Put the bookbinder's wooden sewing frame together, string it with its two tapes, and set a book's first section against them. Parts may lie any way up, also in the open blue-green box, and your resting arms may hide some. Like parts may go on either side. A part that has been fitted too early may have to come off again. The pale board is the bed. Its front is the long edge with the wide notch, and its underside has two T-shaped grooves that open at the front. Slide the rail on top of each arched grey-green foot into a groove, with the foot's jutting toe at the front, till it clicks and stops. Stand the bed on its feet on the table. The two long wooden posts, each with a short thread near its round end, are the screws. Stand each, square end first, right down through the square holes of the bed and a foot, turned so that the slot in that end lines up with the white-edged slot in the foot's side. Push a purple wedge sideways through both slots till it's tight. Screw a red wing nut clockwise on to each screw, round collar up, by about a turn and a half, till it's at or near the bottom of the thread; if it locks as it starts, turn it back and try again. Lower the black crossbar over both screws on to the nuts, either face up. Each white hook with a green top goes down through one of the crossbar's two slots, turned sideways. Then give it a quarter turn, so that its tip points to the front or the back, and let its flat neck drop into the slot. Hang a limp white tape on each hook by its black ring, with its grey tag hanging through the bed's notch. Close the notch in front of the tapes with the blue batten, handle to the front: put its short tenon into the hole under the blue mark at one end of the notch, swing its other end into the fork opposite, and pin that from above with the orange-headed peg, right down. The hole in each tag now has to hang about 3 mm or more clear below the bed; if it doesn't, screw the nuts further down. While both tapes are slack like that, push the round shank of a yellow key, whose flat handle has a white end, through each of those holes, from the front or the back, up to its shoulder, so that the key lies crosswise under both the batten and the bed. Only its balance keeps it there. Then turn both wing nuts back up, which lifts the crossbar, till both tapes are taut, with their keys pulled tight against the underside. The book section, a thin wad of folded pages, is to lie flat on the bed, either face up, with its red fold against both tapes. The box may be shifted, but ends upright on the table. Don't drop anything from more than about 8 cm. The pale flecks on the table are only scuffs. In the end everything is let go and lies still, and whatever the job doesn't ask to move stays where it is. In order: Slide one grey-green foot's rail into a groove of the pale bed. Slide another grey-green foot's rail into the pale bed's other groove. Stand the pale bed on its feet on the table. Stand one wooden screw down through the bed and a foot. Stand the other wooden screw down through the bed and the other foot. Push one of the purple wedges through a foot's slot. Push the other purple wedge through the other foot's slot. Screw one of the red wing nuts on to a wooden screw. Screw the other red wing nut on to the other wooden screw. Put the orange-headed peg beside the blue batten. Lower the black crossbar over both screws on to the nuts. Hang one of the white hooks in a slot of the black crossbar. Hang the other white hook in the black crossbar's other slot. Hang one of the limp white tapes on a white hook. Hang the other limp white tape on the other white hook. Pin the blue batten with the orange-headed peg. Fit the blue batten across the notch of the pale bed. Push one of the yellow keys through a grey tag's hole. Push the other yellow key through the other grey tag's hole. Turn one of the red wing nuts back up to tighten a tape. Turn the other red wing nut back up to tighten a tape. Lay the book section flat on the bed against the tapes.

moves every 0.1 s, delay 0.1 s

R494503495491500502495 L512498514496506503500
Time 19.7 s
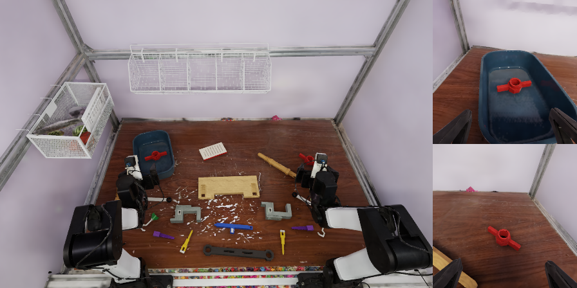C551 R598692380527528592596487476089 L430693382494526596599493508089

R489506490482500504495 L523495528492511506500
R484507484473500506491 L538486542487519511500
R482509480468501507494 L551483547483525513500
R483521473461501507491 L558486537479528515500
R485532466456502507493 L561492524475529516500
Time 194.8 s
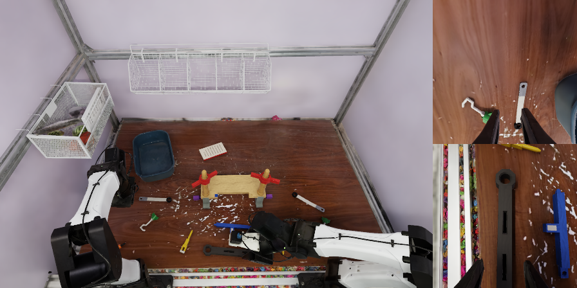C551 R522705306444582508510498599042 L419698345487598513494486599026

R499498501 L483513439489471505500
L486514438489471506500
L490514438489472506506
L492513438489473506506
L494511446490477506500
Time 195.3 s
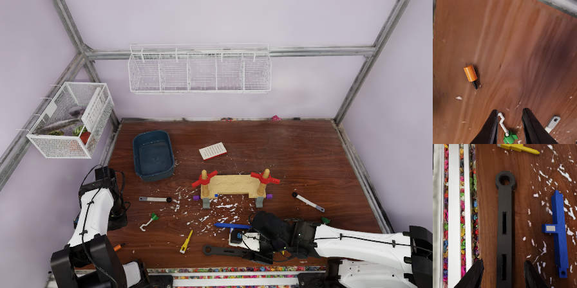C551 R522705306443582508510498599042 L414703325482598498461495592032

L496509454491481505500
L498505469492488504500
L499503479494492503500
L499502485495496503500
L500502486495497503500
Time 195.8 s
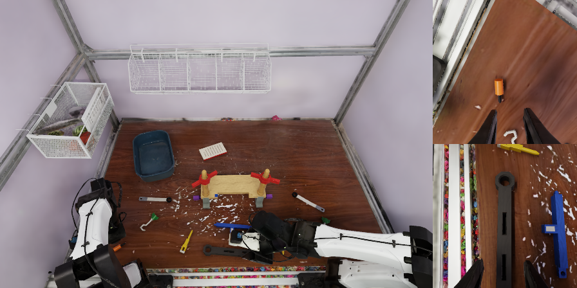C551 R522705306443582508510498599042 L412705317480598491448497585032

L500502486495498502500
L500502486495498502500
L500502488496499502500
L500501492497499501500
L500500496
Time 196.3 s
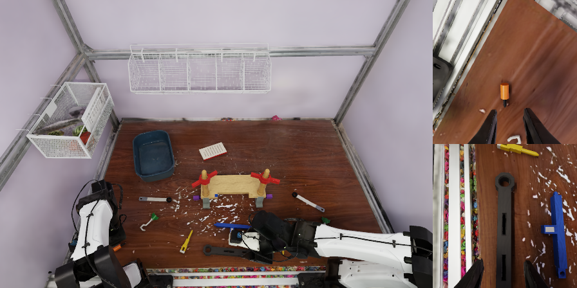C551 R522705306443582508510498599042 L412705314479597487446499584032

hold
hold
hold
hold
R495510500 L498511499
R490520501 L497522497
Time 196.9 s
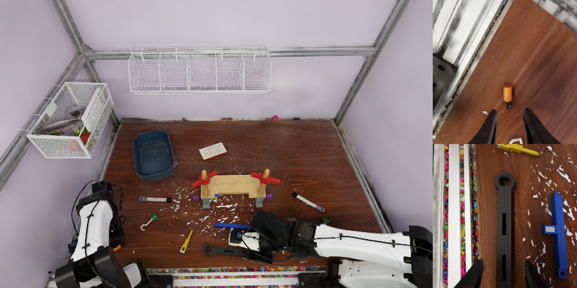C551 R521705306444582508510498599042 L412705313478597486446500584032

R487527501 L496530497
R487528501 L495530501
R490522500 L493523507503503501500
R493517501 L493517509504503502500
R495512500501501503500 L494513509503503502500
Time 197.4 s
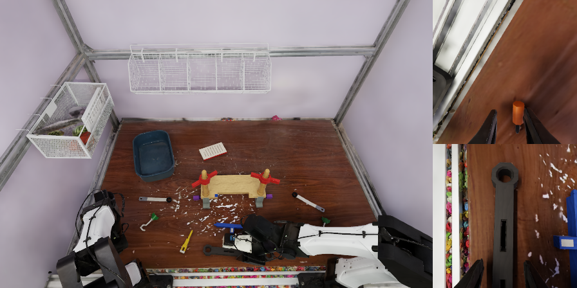C551 R517715307445583507509498600042 L412716310480597484445503583032

R498513499 L495513507503502501500
R500511498 L496509506
R502509498 L497506505
R503506498 L498503505
R504505498 L498502504
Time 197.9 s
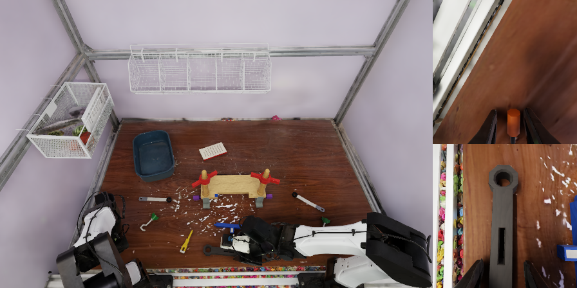C551 R515716307443582507509497600042 L411718311479597485445501583032

R505506497 L499502503
R505507497 L499502503
R505506498 L500502502
R502503499
hold
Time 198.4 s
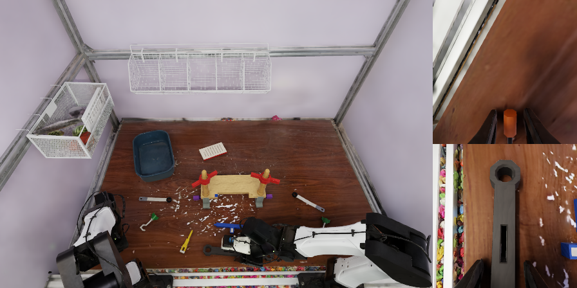C551 R517718306443582507510498599042 L411718312479597486446500584032

hold
hold
R501501500500500499467 L500501501500500500468
R501501500500500499467 L500501501500500500468
R501500500500500500483 L501501500500500500487
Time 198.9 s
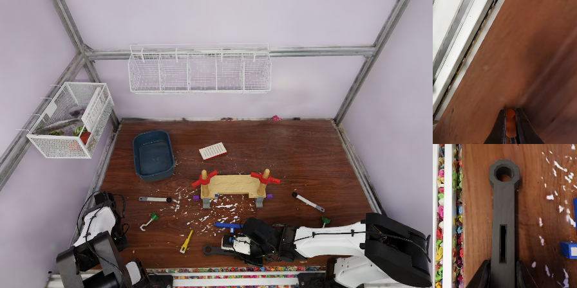C551 R516718307443582508510498599022 L410718312478597487446499584012

R501500500500500500489 L502501499500500499489
R501500500500500500489 L502502499500500499489
R501500500500500500489 L502501499499500499488
L502501499
L502501499
L502501499
L502501499
L502501499
L501501499
L501501499
L502501499
R499485501 L502486502500503499490
R498469503 L503471504500505499490
R489452511 L506467509501515498490
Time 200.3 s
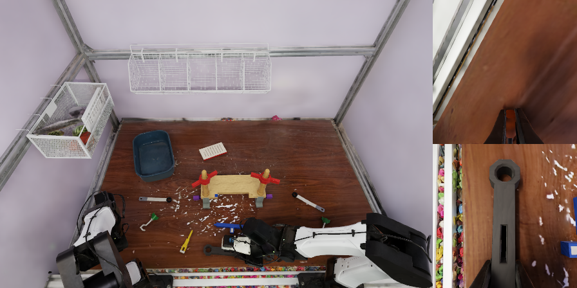C551 R518717306445583507510498599022 L411717311479597485447501585012

R476439519 L508469517502525497490
R468432528501498501490 L514480518501533495490
R470433529500497498490 L517487517499537494490
R477436528498496496490 L517488520500539495490
R483439525497495494490 L516487523502540496490
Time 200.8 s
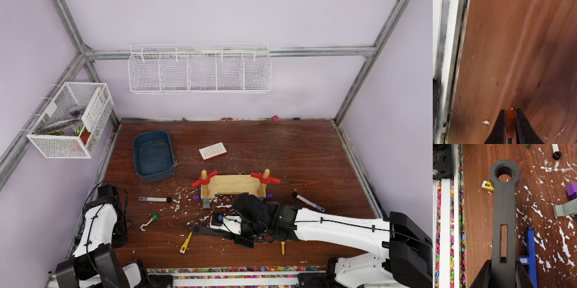C551 R504689319441580512512495599022 L416711316480598492481504598012

R491438522496494494490 L516486524504541496490
R495436520496494494490 L516485524504541497490
R502442514495494495490 L517485525505541497490
R507450509495494495490 L518485525505541498490
R514459504495494495490 L519485525506541498490
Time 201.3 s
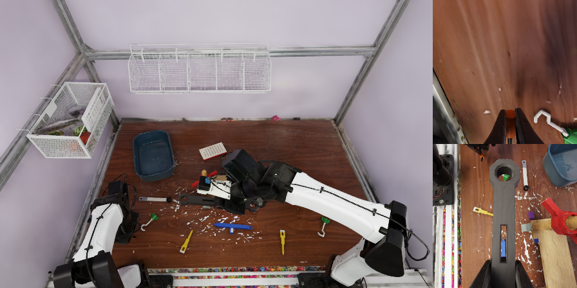C551 R500661331442581511511494599022 L424710321484599500531505595012

R517463503495494495490 L519484525507542498490
R520467510495494496490 L520483526508542498490
R521470517495493497490 L520483526508542498490
R520486525495493498490 L522482525508542499490
R517502529495492498490 L523482524509541499490
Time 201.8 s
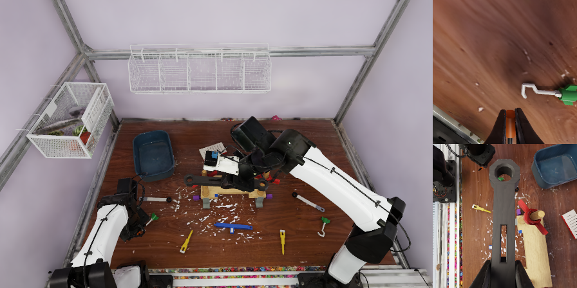C551 R507647340444582510509495599022 L432708325490599507574503567012

R515516526495491499490 L524481524510541499490
R511520526496491501490 L524481523510541499490
R508517521497491504490 L525481523510542500490
R506515518498492505490 L526480522511542500490
R501514515499493505490 L526480521512540499490
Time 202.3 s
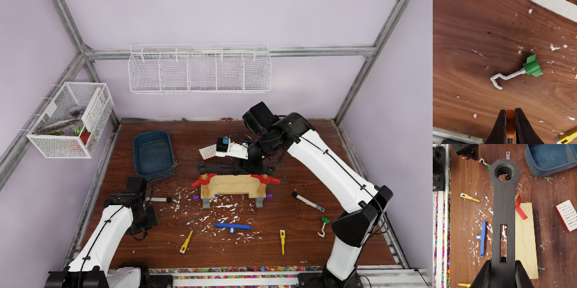C551 R515655352447584504506499600022 L441707327496599513598501522012

R498512514499494505490 L525479520512538499490
R496511510499494505490 L521480519511531499490
R495510508499495505490 L518481518511525498490
R495507504499496505490 L513483517510516498490
R494502502499496505490 L509483517509510498490
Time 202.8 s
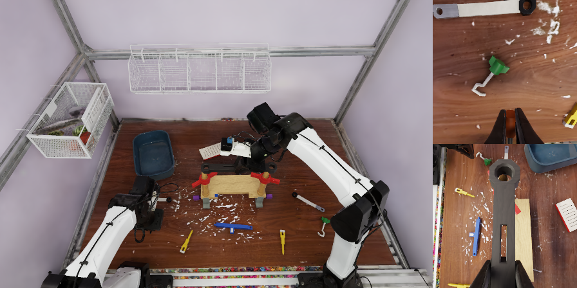C551 R516660356446584502503499600022 L446705328502598517599501486012

R493499501500496505490 L508484516509506498490
R494496501500497504490 L507484516509503497490
R494497500499497504490 L507485516508502497490
R495497499499498504490 L506485516508502497490
R495497500499498503490 L505487514507501498490
